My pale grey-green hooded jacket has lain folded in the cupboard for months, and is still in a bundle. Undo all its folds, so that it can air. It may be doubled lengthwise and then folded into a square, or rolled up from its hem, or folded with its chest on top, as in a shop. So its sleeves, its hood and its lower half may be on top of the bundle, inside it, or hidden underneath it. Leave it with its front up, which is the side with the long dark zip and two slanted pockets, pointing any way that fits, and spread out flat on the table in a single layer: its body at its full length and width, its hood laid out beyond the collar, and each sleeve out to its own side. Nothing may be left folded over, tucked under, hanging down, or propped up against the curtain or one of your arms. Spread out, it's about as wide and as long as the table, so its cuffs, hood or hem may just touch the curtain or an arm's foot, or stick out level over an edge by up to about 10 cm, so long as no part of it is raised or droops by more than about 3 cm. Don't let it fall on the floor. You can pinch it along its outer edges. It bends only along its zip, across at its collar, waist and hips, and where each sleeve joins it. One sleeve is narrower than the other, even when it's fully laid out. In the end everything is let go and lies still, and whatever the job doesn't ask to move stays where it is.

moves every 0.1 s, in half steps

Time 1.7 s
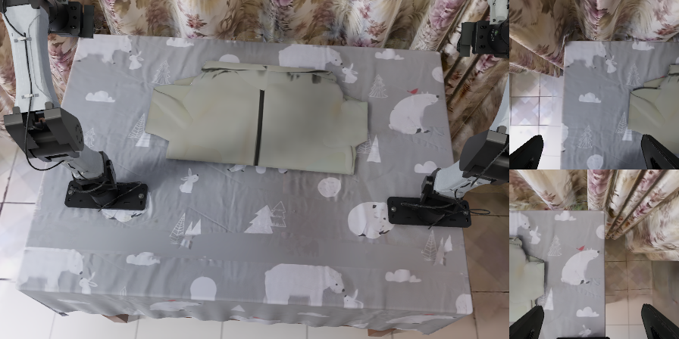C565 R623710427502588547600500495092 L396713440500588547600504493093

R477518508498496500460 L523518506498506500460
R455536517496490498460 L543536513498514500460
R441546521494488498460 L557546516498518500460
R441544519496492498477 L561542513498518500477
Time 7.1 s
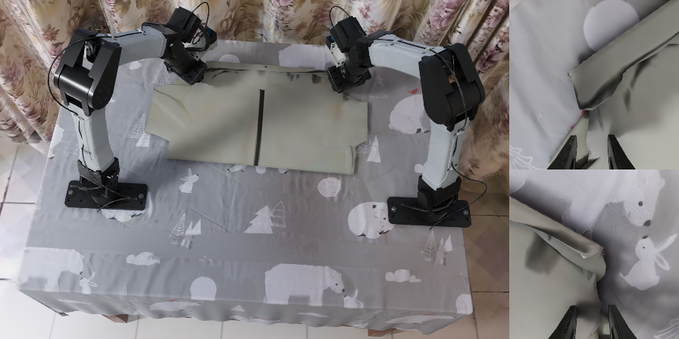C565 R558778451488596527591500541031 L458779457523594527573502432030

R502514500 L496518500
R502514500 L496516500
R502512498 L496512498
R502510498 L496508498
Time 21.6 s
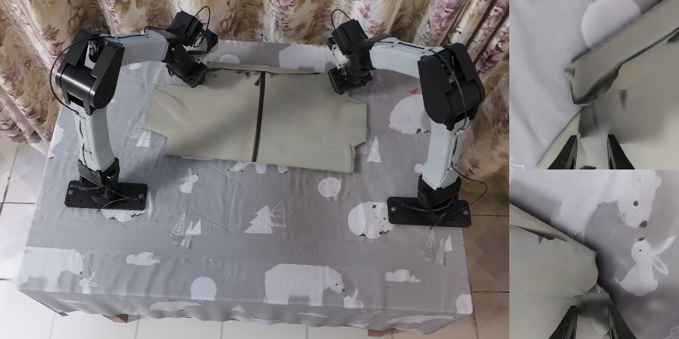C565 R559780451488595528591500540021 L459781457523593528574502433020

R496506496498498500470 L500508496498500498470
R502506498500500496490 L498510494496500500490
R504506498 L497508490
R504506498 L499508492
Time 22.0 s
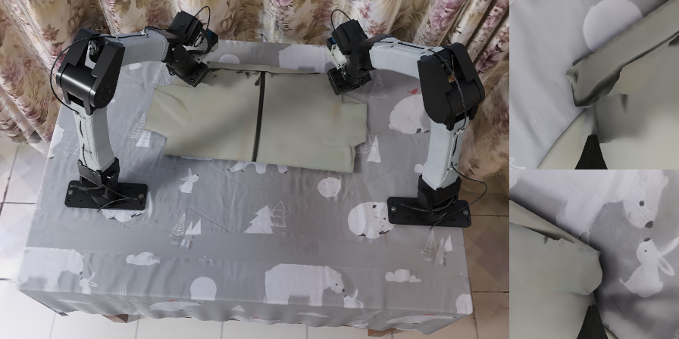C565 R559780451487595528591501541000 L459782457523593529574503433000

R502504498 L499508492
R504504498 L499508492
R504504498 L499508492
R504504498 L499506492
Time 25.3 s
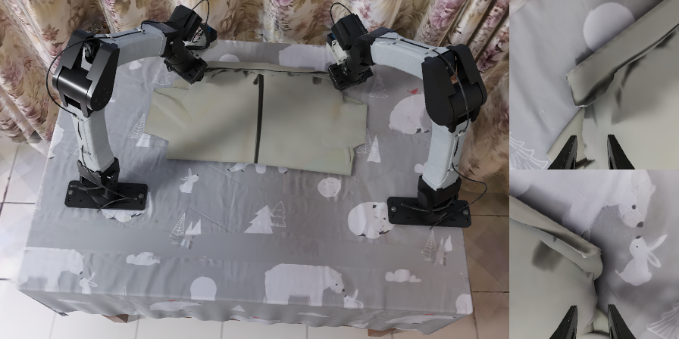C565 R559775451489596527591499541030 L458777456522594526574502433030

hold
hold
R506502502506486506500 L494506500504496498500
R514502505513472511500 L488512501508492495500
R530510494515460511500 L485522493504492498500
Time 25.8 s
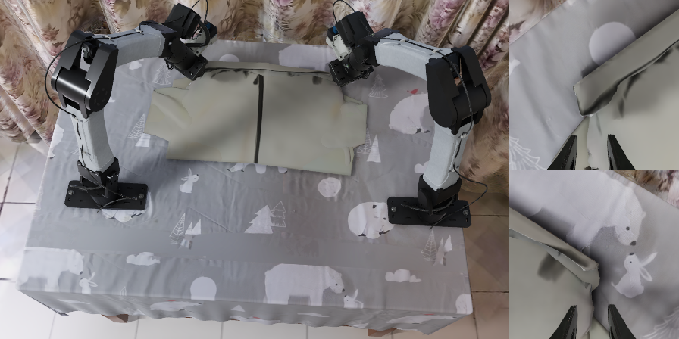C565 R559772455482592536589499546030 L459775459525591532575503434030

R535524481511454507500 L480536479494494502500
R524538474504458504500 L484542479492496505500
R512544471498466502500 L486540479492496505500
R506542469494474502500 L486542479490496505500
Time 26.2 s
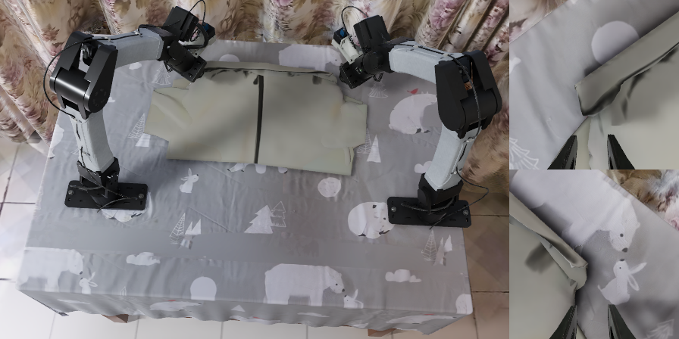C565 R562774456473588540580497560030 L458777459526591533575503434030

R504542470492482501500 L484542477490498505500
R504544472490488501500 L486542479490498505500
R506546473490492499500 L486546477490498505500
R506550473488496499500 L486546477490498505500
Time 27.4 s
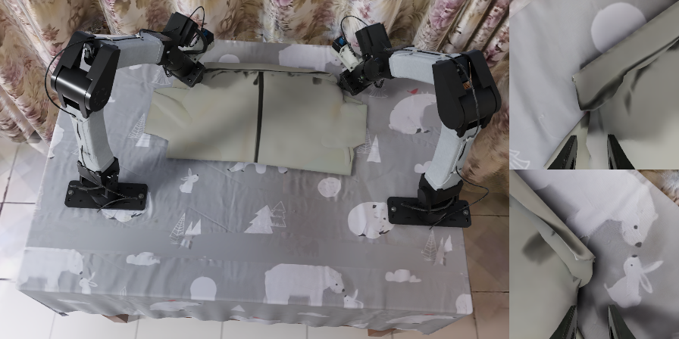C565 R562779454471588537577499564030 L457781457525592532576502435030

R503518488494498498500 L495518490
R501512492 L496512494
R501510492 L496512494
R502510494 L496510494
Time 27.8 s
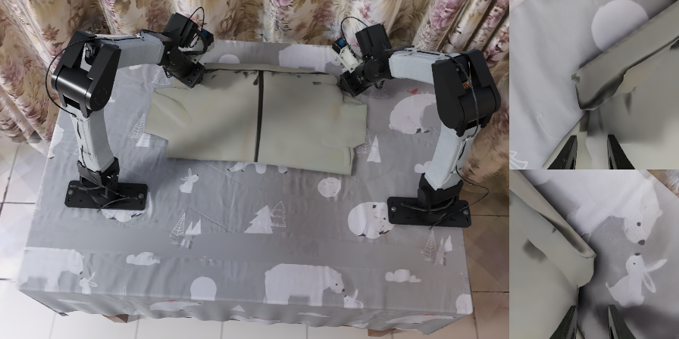C565 R562779454470588536577499564030 L457781457524592531576502435030

R502508494 L496510494
R502508494 L498510494
R502508494 L498508494
R502506496 L498508494
R502506496 L498508494
R502506496 L498508494
R502506496 L498508496
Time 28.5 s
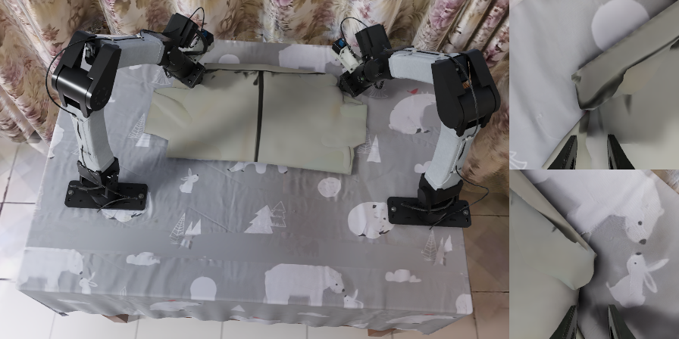C565 R562780453470588536576499564030 L457781457524592531576502435030

R502506496 L498506496
R502506496 L498506494
R502504496 L498506494
R502504496 L498506494
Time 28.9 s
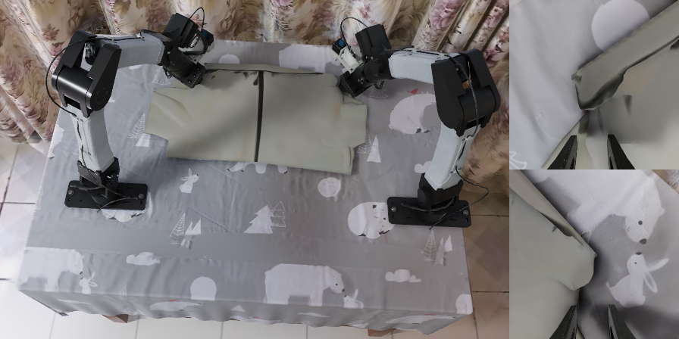C565 R562780453470588536576499564030 L457781457524592531576502435030

R502504498 L498506494
R502504498 L498506494
R502504498 L498506494
L498506494
L498506494
L498506494
L498506494
L500506494
L500506494
L498506494
L498506496
L498506496
L498506494
L498506494
L498506494
L498506494
L498506494
L498506494
L498506494
L498506494
L498506494
L498506494
L498506494
L498506494
L498506494
L498506494
L498506494
L498506494
L498506494
L498506494
L498506494
L498506496
L498506494
L498506494
R500502500500500500470 L498506494498500502470
R500502500500500500470 L498506496498500502470
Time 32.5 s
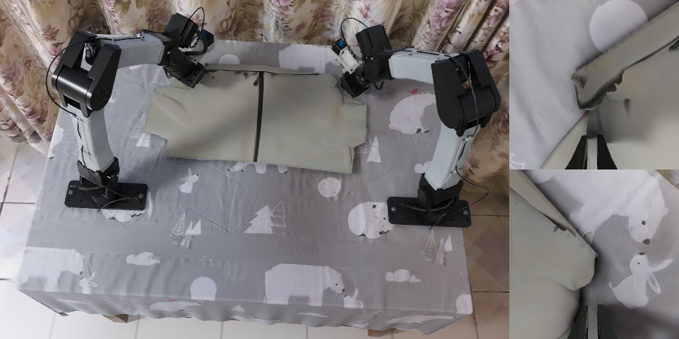C565 R562780453469588535576501565010 L457782457525592531576501435006

R506502502500502496490 L494506496498500502489
R504500502500502498492 L496506496
R504500504502502498492 L496506496
R502498504502500498492 L498506496
L498504496
L498504496
L498504496
L498504498
L498504498
L498504498
L498504498
L498504498
L498504498
L498504498
L498504496
L498504498
L496504496
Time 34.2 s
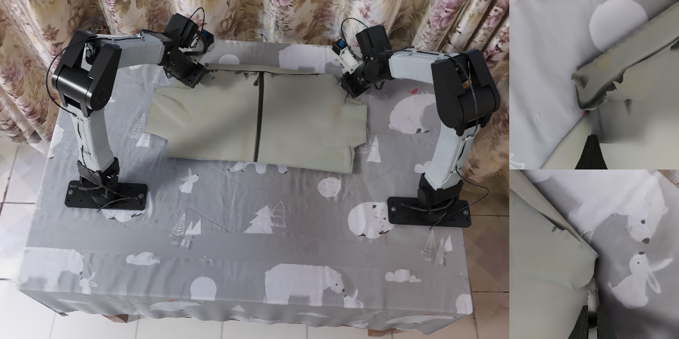C565 R562780453469588535576501565009 L457782457525592531576501435000

L496490496500504500530
L498478498502508500530
L494468504506516494519
L481462517514522493500
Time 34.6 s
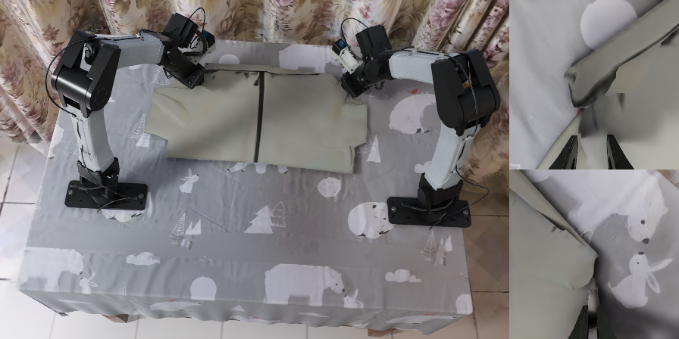C565 R562780453469588536576500565009 L458781456528592528573498432029

L474462528519532487500
L465462537525538484500
L469466540527542482500
L475468538527542484500
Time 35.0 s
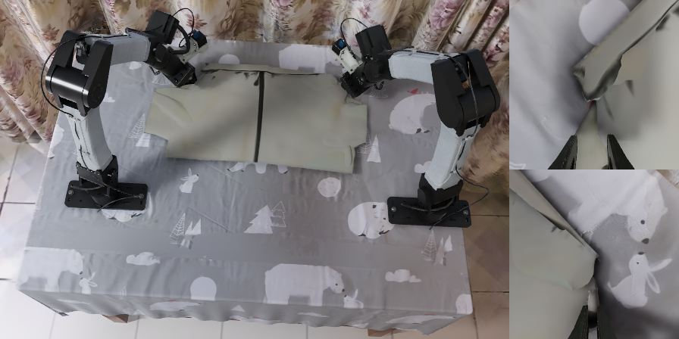C565 R562780453470588536576500565009 L454781457541588524559494420030

L483468537525530488500
L485476539524516494500
L483484541522506498500
L483488539520500502500
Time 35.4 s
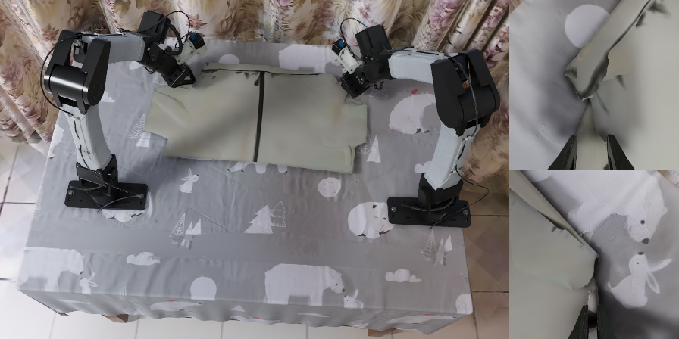C565 R562780453470588536576500565009 L454782458549584522549494413030

L483494537518496503500
L481498538516494505500
L481504534512494505500
L478504532513494507500
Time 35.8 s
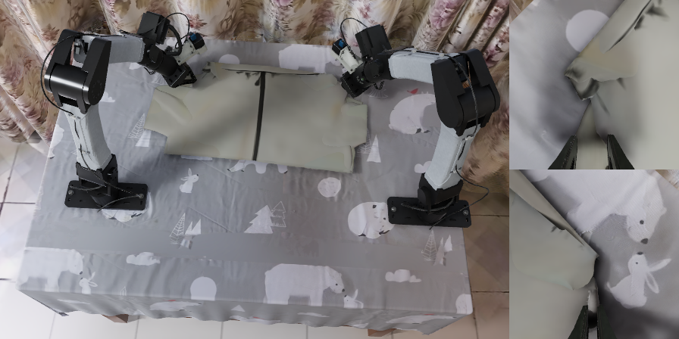C565 R562780453470588536576500565009 L455782459551583524548495413030

L478502530511494507500
L476502530511494509500
L476502530511494509500
L476502530511492509500
L476502528511492509500
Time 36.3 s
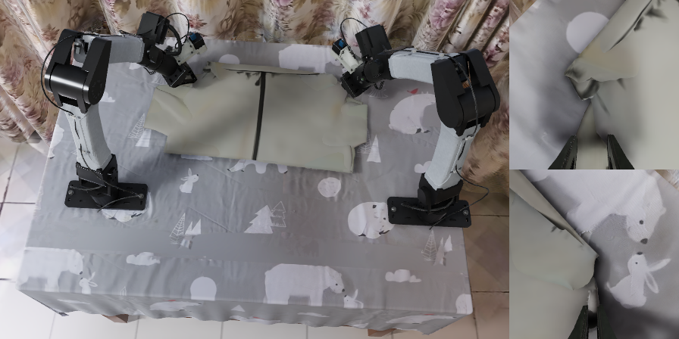C565 R562780453470588536576499565009 L455782459552582524548495413030

L476502528511492509500
L476502528509492509500
L476502528509492509500
L476502528509492509500
L476502528509492509500
L476502528509492509500
L476502528509492509500
L476502528509492509500
L481500519509492509500
L489498511509492509500
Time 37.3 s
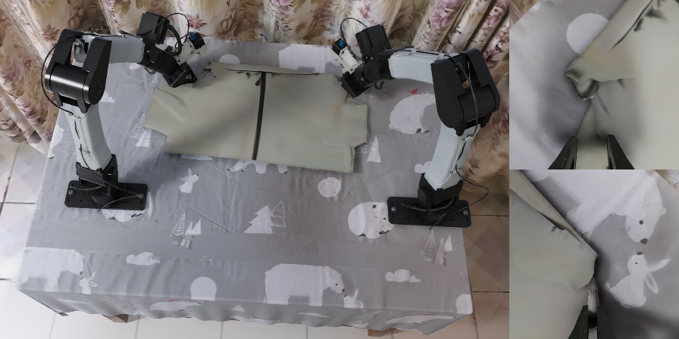C565 R562780453470588536576499565009 L455782459552582524548495412030

L494492504509492509500
L498484498509492511500
L496468500507492512500
L494454502507492510500
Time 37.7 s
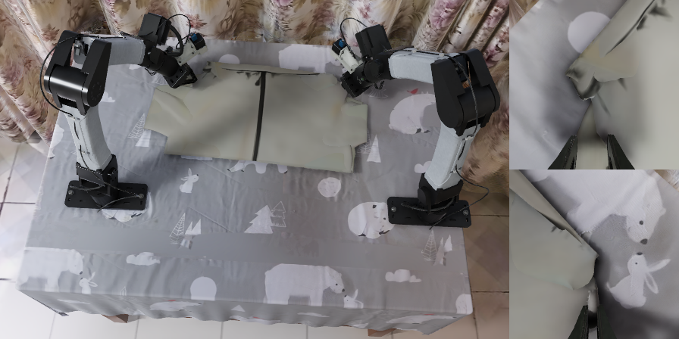C565 R562780453470588536576499565009 L455782458549583526550497413030

L493442513508494505500
L494432525512496501500
L493432539516498497500
L492432551518498495500
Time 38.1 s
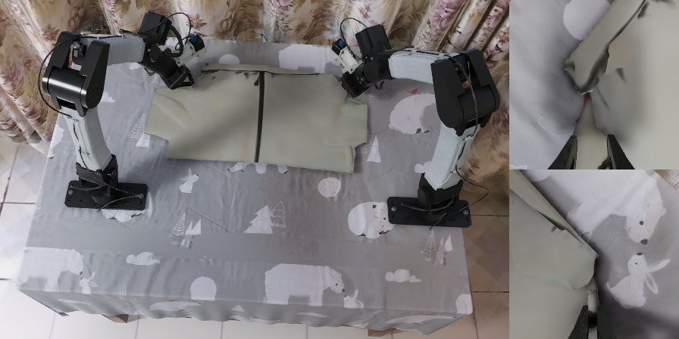C565 R562780453470588536576499565009 L453781456545587522551495414030

L492442555520500494500
L491450561522498494500
L492464559522498494500
L494472559524498496500
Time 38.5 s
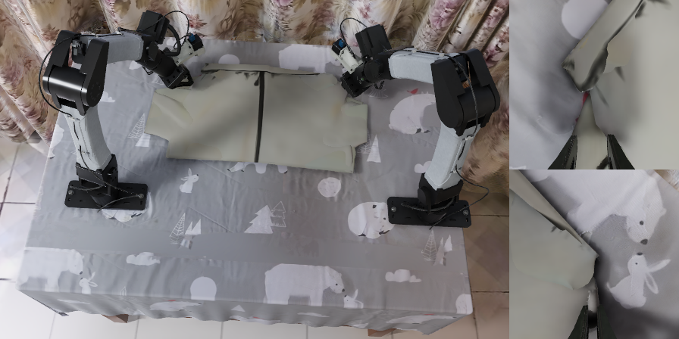C565 R562780453470588536576499565009 L453781456548586520550492414030

L492470557524496498500
L490478549520496500500
L487482545518494503500
L485488543518494503500
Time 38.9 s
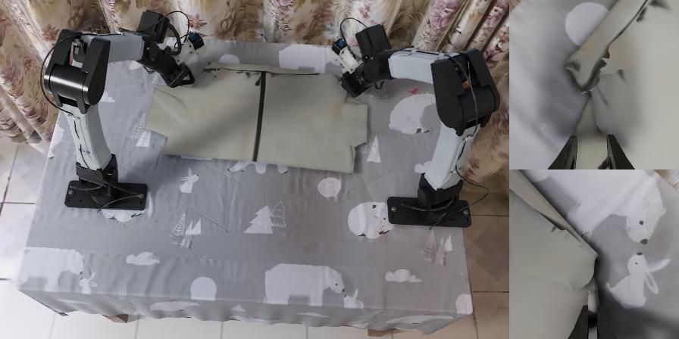C565 R562780453470588536576499565009 L454782458549584522549494413030

L485492541516494503500
L483498537516494503500
L483504535514494503500
L482504531512494505500
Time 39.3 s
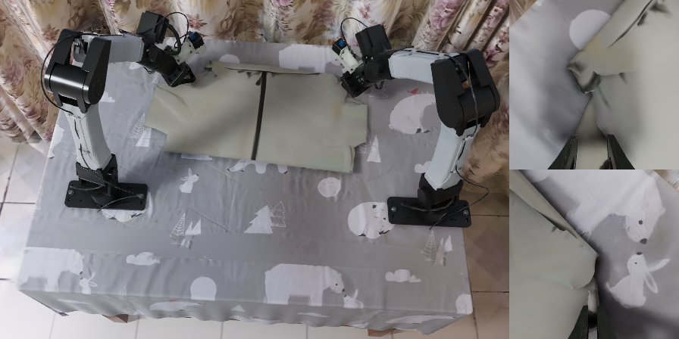C565 R563780453470588536577500564009 L454782459551583524549495413030

L480502530511494507500
L480502528509494507500
L480502528509494507500
L480502528509494509500
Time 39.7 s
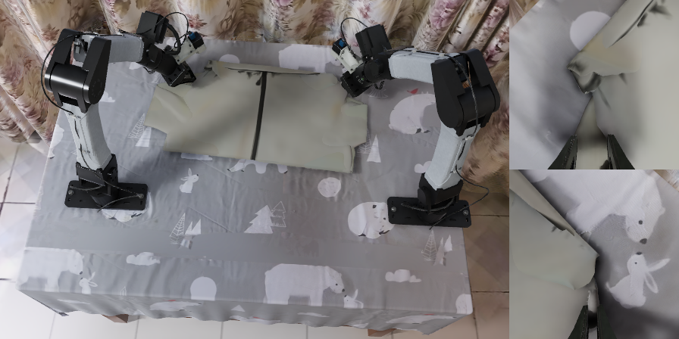C565 R563780453470588536577500564009 L454782460552582524548495413030

L480502528509494509500
L480502528509494509500
L480502528509494509500
L480502528509494509500
L480502528509494509500
L478502528509494509500
L478502528509494509500
L480502528509494509500
L480502528509492509500
L485500517509492509500
L492500507509492509500
L500498498509492509500
L501496492509492509500
L501486490507494510500
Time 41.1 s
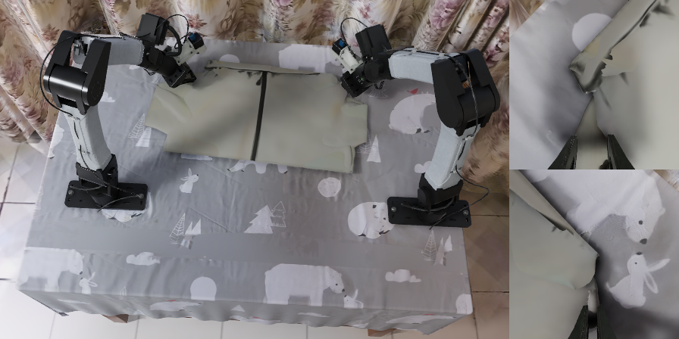C565 R563780453470588536576499565009 L454782460550582528550499414030

L501478490503496508500
L504458494504498506500
L506440496
L508422505508500499500
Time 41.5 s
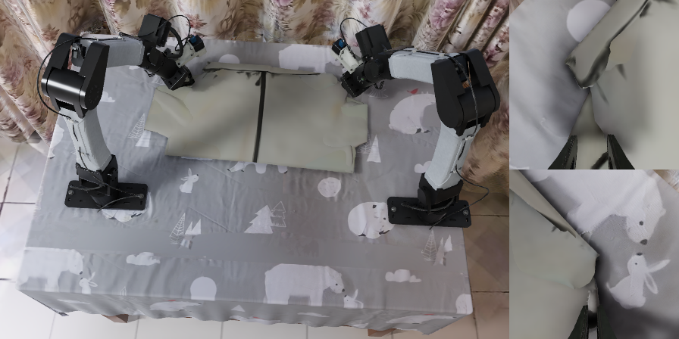C565 R562780454470588536576499565009 L453781456545586525552497415030

L511406517512500497500
L511404537517500493500
L510404555523500490500
L511406563527502488500
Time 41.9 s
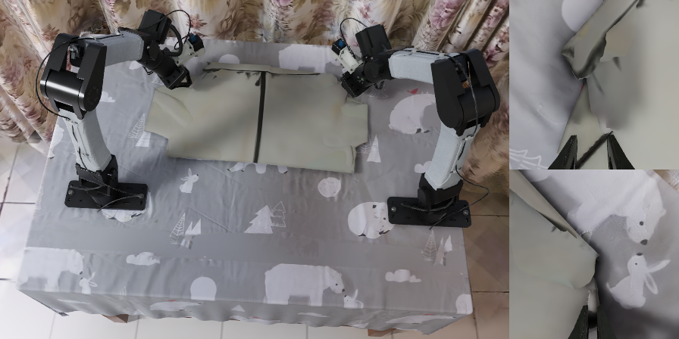C565 R562780454470588536576499565009 L451779454542588520552495415030

L511414561527502488500
L506424558523502488500
L506430554521502488500
L508434554521504488500
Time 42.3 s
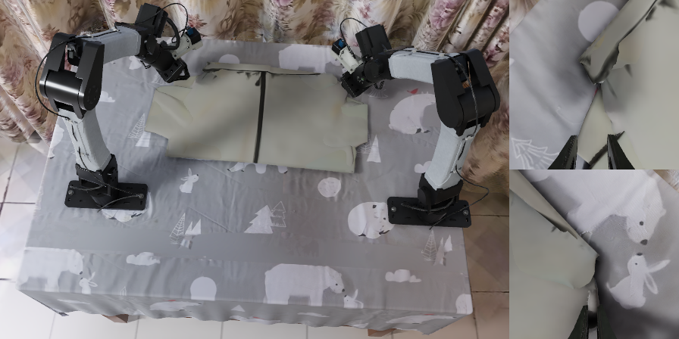C565 R562780454470588536576499565009 L450777458542588523553497415030

L508438552519504489500
L512438547519504489500
L515436543519504489500
L519436539519504489500
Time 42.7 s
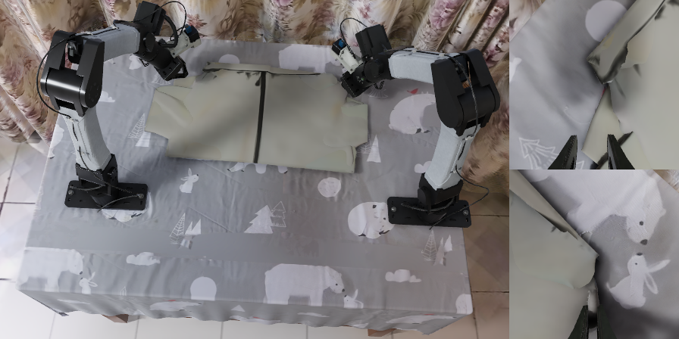C565 R562780454470588536576499565009 L449777460541588523553497415030

L519436537519504487500
L519438537519504487500
L519438537519504489500
L516444531517504489500
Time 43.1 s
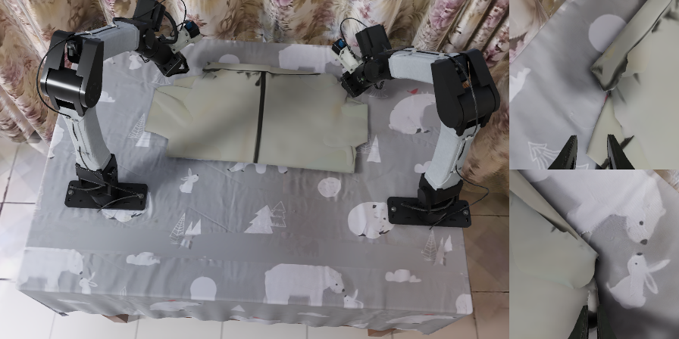C565 R562780453470588536576499565009 L450774462544586526552499415030

L510458519514502493500
L505470512510502495500
L503474508508500497500
L502480506506500498500
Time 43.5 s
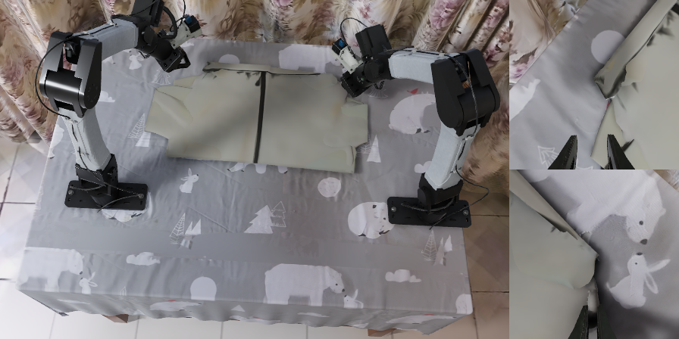C565 R562780453470588536576499565009 L451770464546584528551500414030

L500488504
hold
hold
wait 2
L502520498
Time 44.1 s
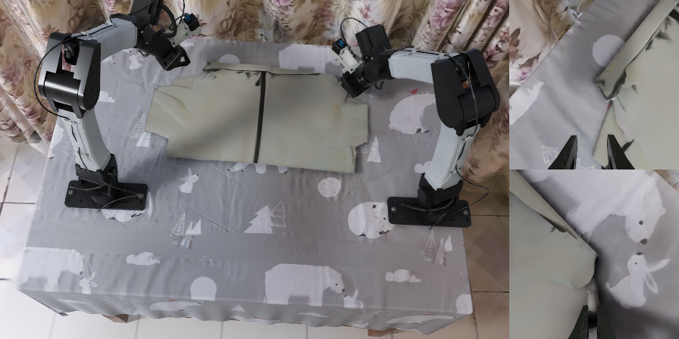C565 R562780453470588536576499565009 L451769465547583530551502414030

L502538496
L499544488
L496564472488500505500
L496572470486500505500
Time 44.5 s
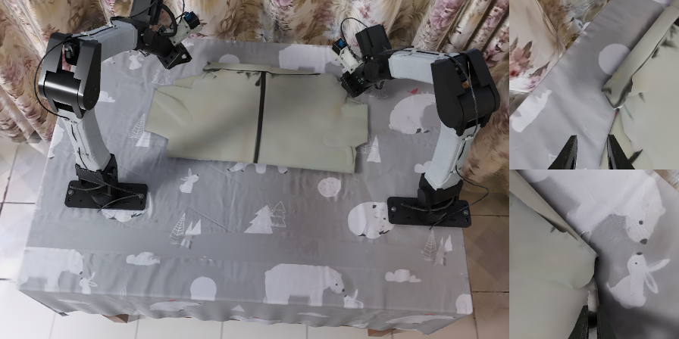C565 R562780453470588536576499565009 L452769467548580535552506414030

L496570472486500505500
L496574472484500505500
L496574472482500505500
L494576470482500505500
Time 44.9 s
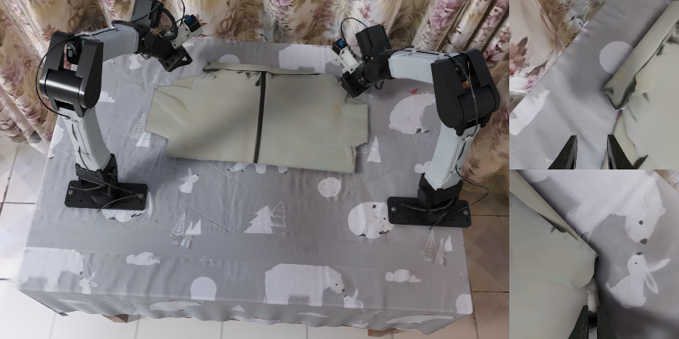C565 R562780453470588536576499565009 L452772467549580535552506415030

L494574470482500505500
L496574468482500505500
L496572468482500505500
L496570468482500505500
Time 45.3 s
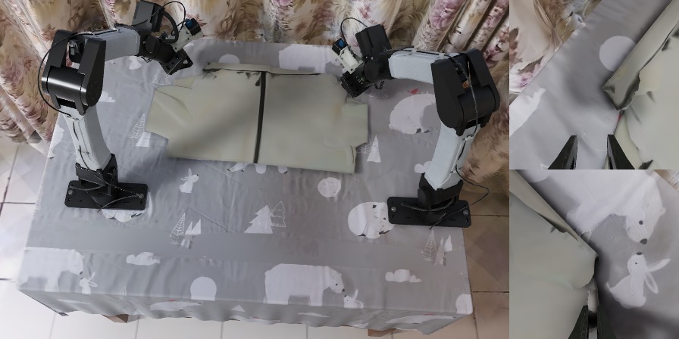C565 R562780453470588536576499565009 L452775467549580535552506415030

L496562468484500505500
L496558468484500505500
L496556468484500505500
L494554470484500505500
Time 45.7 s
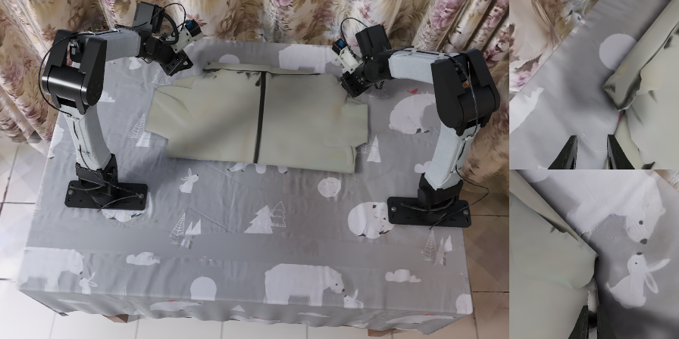C565 R562780453470588536576500565009 L452776467548580535552506414030

L494554470484500505500
L494544474486500505500
L497524486492500503500
L498510494
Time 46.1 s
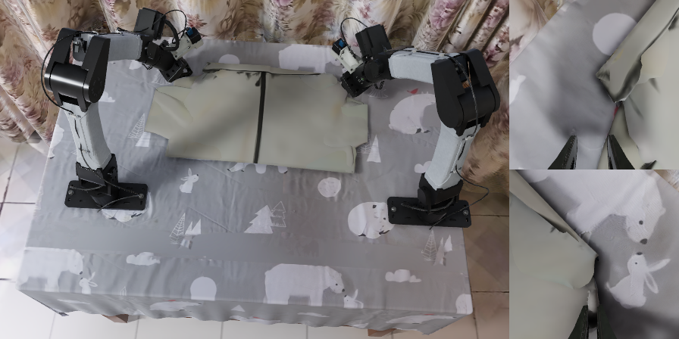C565 R562780453470588536576499565009 L451781464547583531551502414030

L498508494
L498508494
L498508494
L498508496
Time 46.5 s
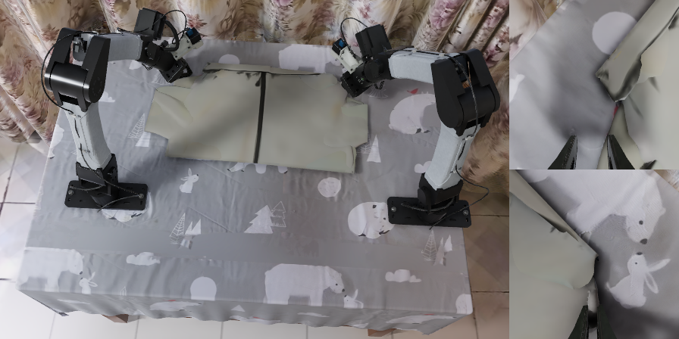C565 R562780453470588536576499565009 L451782464547583531552502414030

L498506496
L500506496
L500506496
L500504496
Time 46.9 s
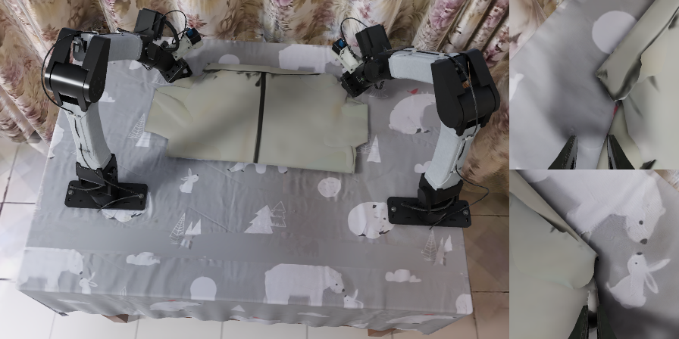C565 R562780453470588536576499565009 L451782464547583530552502414030

L500504498
L500504498
L500504498
L500504498
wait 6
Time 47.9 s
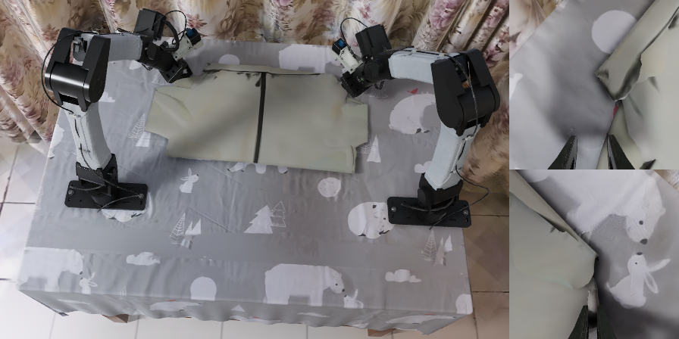C565 R562780453470588536576499565009 L451782464547583530552502414030

L498502498500500502470
L498502498500500502470
L494500504500498504490
L492502507502496504491
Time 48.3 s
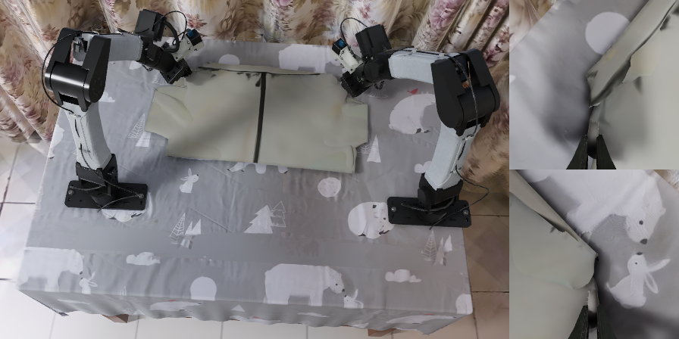C565 R562780453470588536576499565009 L452782463549582528550500414010

L494500506502496504491
L492500507
L492500507
L494500504
L494500506
L494500504
L494500504
L494500504
L494500504
L494500504
L494500504
L494500504
L494500504
L494500504
L494500504
L494500504
L494500504
L496500504
L496500504
L494500504
L494500504
L496500504
L496500504
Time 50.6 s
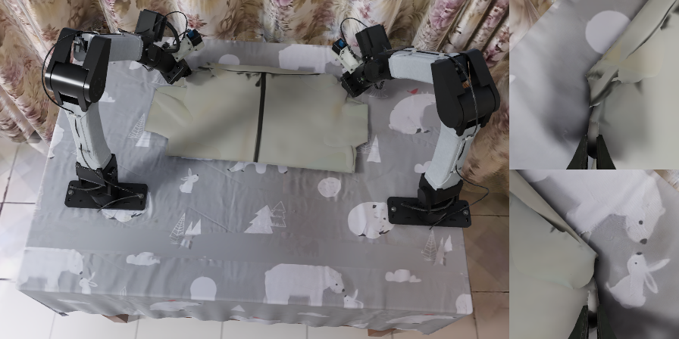C565 R563780453470588536576499565009 L452782463548583529550500414010

L496500504
L496500504
L496500504
L496500504
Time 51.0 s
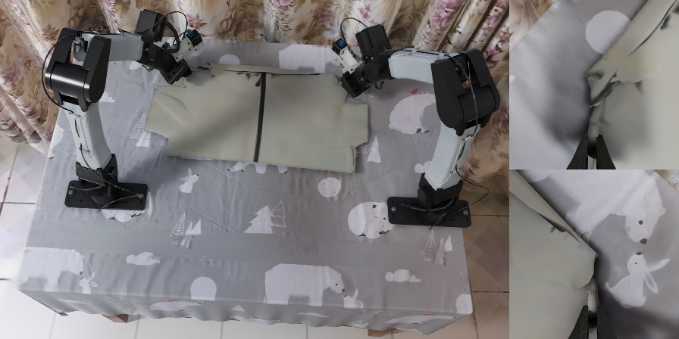C565 R563780453470588536576499565009 L452782463548583529550500414009

L496500504
L496500504
L496500504
L496500504
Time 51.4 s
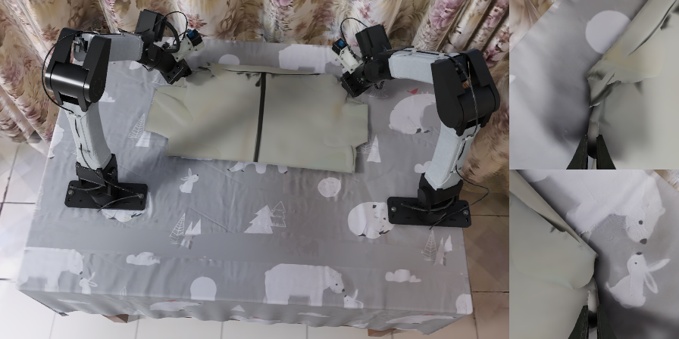C565 R563780453470588536576499565009 L452782463548583529550501414009

L496500504
L496500504
L496500504
L496500504
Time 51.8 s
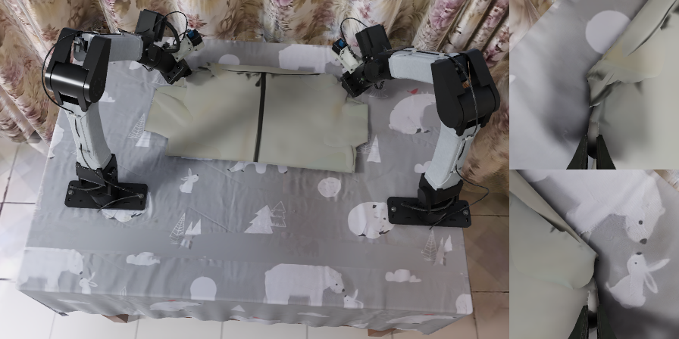C565 R563780453470588536576499565009 L452782463548583529550501414009

R500472500511500509492 L500468498509498491491
R502444500523498518492 L503438492517498481491
R501420492530496526492 L505410484524498470491
R499402492536494529492 L507386481527502464491
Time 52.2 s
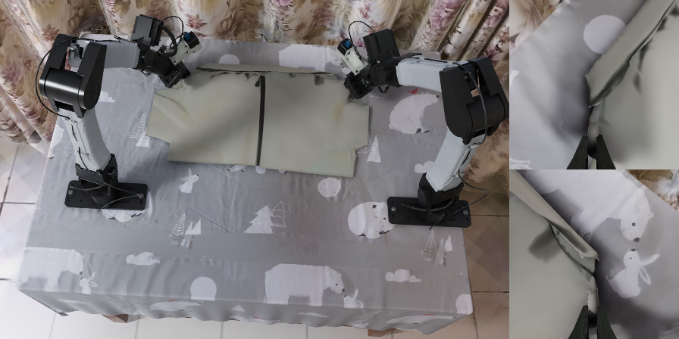C565 R564775451464583544577499564009 L451779460551579534553503415009

R497392492540490531492 L511366483535506457491
R495388492543490533492 L511356481539508455491
R495388486543488533492 L512354473539512453491
R495388482545486533492 L514352467537514453491
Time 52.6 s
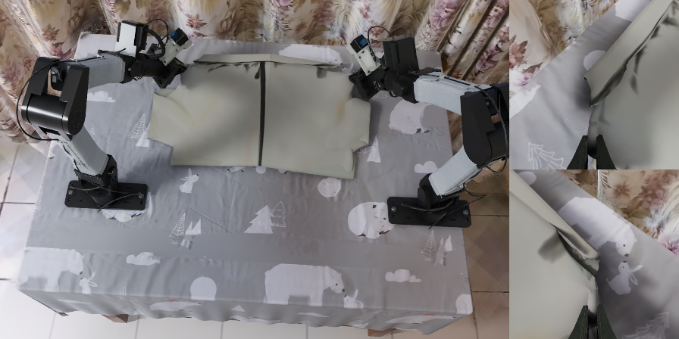C565 R564762448451566557575499566009 L451766456562564546554508416009

R494386478540486529492 L515352463531514460491
R496384474536486525492 L515350461523512466491
R494374474527488518492 L515346461518510475491
R490362475521488514492 L517342463514508477491
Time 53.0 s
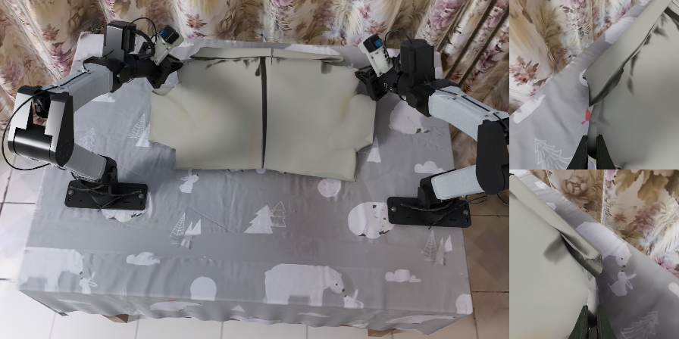C565 R566751442444556561573498568009 L450754449566558547554507416009

R488348477519488511492 L522332468516508479491
R486366495521490512492 L523344488524508478491
R484356497525492512492 L521332492528506478491
R484382501521492510492 L522354494527506480491
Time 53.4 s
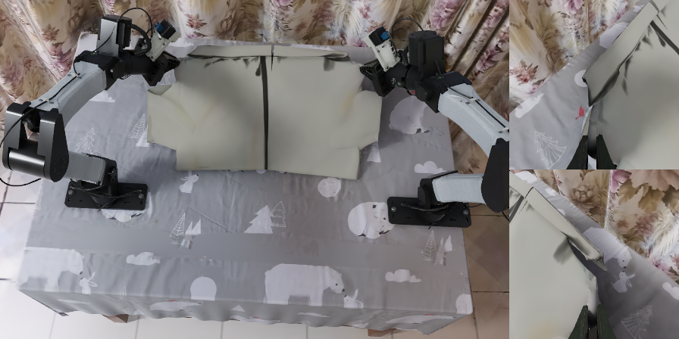C565 R566741439443556560572499570009 L450746445566559546554504416009

R488364495521494512492 L521336486527506480491
R488380499521494512492 L519352492527506480491
R489360493523494512492 L519336485529506480491
R490380495521496510492 L517356487527506480491
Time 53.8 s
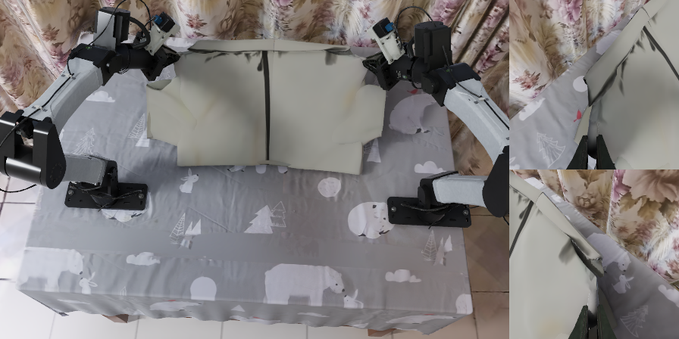C565 R566732437442556559571499571009 L451738442567558546554504416009

R490396499521496510492 L515370491527504480491
R490416503521498510492 L514390495525506482491
R490426503519498511492 L514398495523506482491
R490428503519498511492 L514398497523506482491
